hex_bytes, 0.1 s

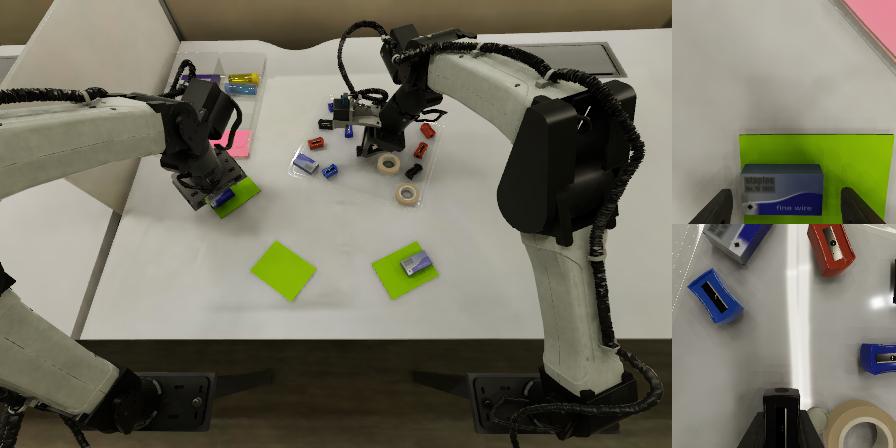R 53 509 412, -45 89 2, 3 -1 100, 18. L -253 510 314, -19 96 20, 75 1 66, 65. Camera 541, -2 91 42, 100 3 0

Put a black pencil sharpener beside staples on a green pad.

80A7467A180F7F9809E9383187578B7EB82D8594C2
